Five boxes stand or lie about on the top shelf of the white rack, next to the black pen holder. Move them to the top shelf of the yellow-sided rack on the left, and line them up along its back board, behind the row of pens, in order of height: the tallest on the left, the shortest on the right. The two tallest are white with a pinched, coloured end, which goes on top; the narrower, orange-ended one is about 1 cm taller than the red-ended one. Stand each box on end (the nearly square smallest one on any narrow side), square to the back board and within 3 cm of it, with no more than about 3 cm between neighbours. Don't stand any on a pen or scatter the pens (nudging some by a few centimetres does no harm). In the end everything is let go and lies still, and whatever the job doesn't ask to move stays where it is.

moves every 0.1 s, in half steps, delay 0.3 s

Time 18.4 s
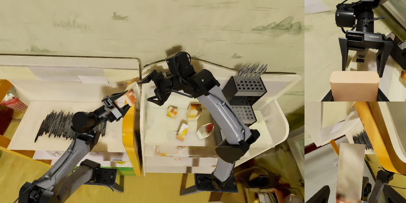C558 R496637344421558521546578457082 L478633337583467544554568450047

R645604481553466444500 L374536543458480486490
R648594477553466446500 L373542537460480486490
R650584471553466448500 L373546533463480488490
R648588469553466446500 L374548525467480489490
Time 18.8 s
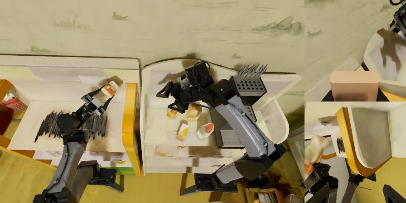C558 R517648338431568523566573481082 L454637347568472567569554452047

R648598471551466445500 L375550519469482489490
R644610471550466441500 L375562517467480487490
R642614474552466440500 L373574519466480485490
R632606475550468443500 L373582519466478485490
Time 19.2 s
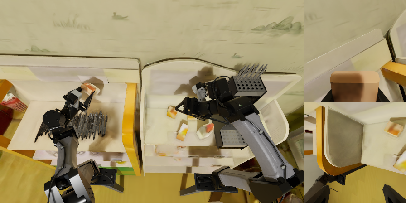C558 R539660332442575533580559508082 L429647356550483585582539459047

R626594477551470445500 L373588521466476485490
R611578485547474451500 L376590525468474485490
R595570486542478458500 L374590527469472487490
R578562494535482464500 L373590533470470485490
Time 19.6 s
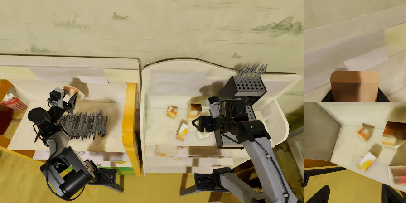C558 R562675327456577547590534529082 L404659361532496595593522470047

R566558501529488471500 L371588535470468485490
R545564504516492482500 L381582536475472486490
R526572501503496492500 L389574537479474488490
R508556499498496496500 L407562536485480491490
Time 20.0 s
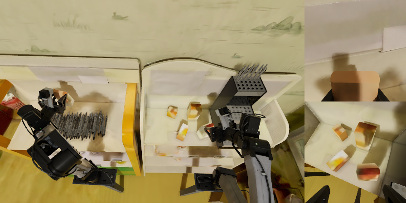C558 R579683326470572563593508535082 L383675367516512598598508483046

R504538496 L421552536489486495490
R502524496 L445540532496494496490
R501524492 L461532530
R501528490492498501500 L483516516
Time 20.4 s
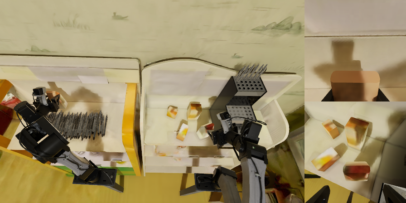C558 R583690327473570567593501536082 L365688375503524597600500497046

R501528490492498501500 L497498508504506502490
R499528488492498501500 L502482504508508503490
R501528488492500501500 L504476504508508503490
R501530488492500501500 L506480501508508503490
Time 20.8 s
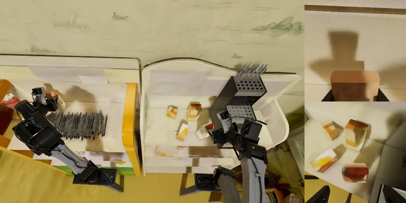C558 R583689328474569568593499537082 L359697378499529596600497502046

R501530488492500501500 L508484501506508501490
R501530488490500501500 L508484501506508501490
R501532488490500501500 L508484501506508501490
R501532488490500501500 L508484501508508501490
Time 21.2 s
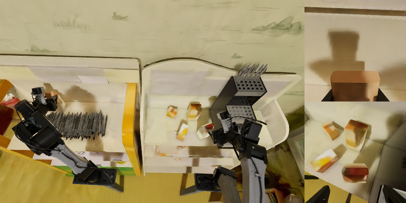C558 R583689328474569568593499537082 L358696379499529596600497502046

R501530488490500501500 L508484501506508501490
R501530488490500501500 L508484501506508501490
R501530488490500501500 L508484501506508501490
R501530488490500501500 L508484501506508501490
R501530488490500501500 L508484501506508501490
R501530488490500501500 L508486501506508501490
R501530488490500501500 L506488499506506501490
R501528488492500501500 L502490500504504502490
R501520490494500501500 L500490498
R501512494 L500492498
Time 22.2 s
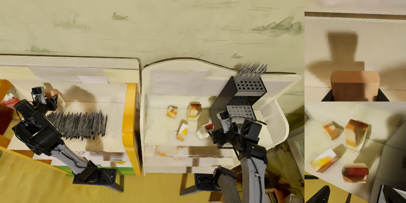C558 R583689328474569568593499537082 L359695379501528596600497500046

R499506494 L500492498
R499506494 L498492498
R500506496 L498492498
R500506496 L498492498
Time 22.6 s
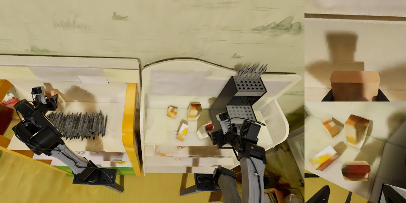C558 R583692327473570566593500537082 L359695379502527596600497499046

R500506496 L498492498
R500506496 L498492498
R501524506494504501500 L500502502
R500542518490508499500 L503512506506502501490
R497552532492508499500 L501522510506502501490
R494550545496510496500 L499534514506500501490
R499538548502512496500 L503538510
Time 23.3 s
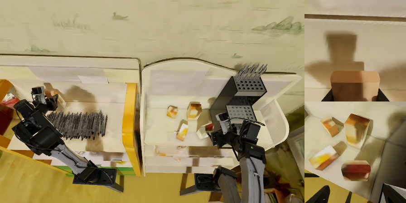C558 R583694327473571565593501537082 L359695379502527596600497498046

R501526550506512495500 L507536505
R506514544508512495500 L508530501
R508508535508510497500 L510532499
R509502525506510497460 L512536499497500492490
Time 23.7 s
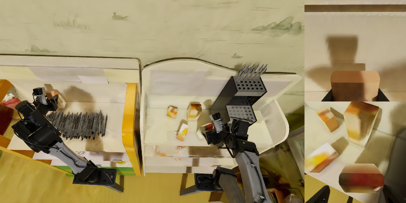C558 R580703331472574561592503538082 L358697381502524597600500498046

R508498517506508497460 L514538497495500490490
R505498512504506498460 L514534497495500490534
R505498510502506498460 L514530497497500492534
R503498510502504498460 L516528496497500492528
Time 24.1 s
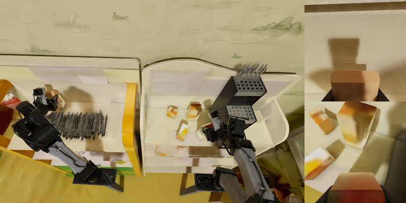C558 R580706335474574562593503536063 L357698381502522598600503498046

R503498510502504498460 L516530496495500490500
R503498510 L523526466493504491500
R503498510 L532520434491508491500
R491468493500500500490 L544504401490506497500
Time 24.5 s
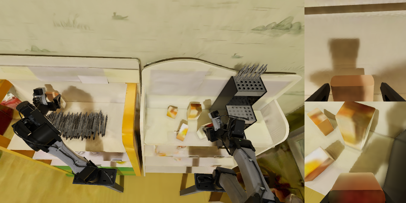C558 R581706335474574563593502535054 L357697382502521598600504497079

R479440476498494500490 L553474384493504507500
R459400470508484499490 L583448391496510517513
R443368476522478496490 L607442403496516522513
R415352478536462494490 L639450426494530519507
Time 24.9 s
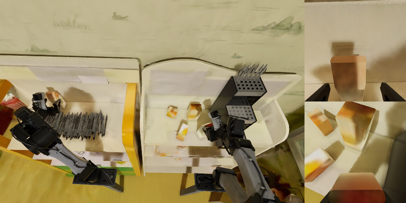C558 R580706335475574563593502536054 L359699375504523597600502496079

R395352476540454494490 L657460444493540515500
R380350482540444498490 L665474463491548509500
R374344491540438502490 L672488475488552505500
R380344502538436502490 L679494482486556501500
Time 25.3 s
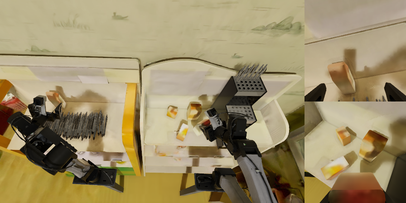C558 R568687332464566566585495552054 L373680359507519598597523489091

R378352510534434501490 L677488482486556501500
R375358517534432501490 L671474477486552505500
R373356519538430500490 L666464469487548509500
R367360517542430502490 L663460457487544513500
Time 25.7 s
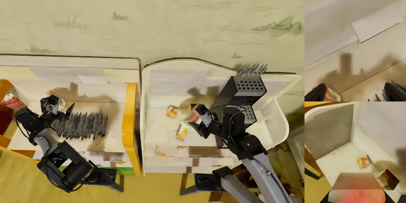C558 R547665330442555560563484576054 L397671357530520593587535465091

R361360512547430503490 L658462448485540514500
R352376503547430505490 L645462439486538518500
R347392499547430505490 L634460434484538520500
R351418497545432506490 L620460436486538522500
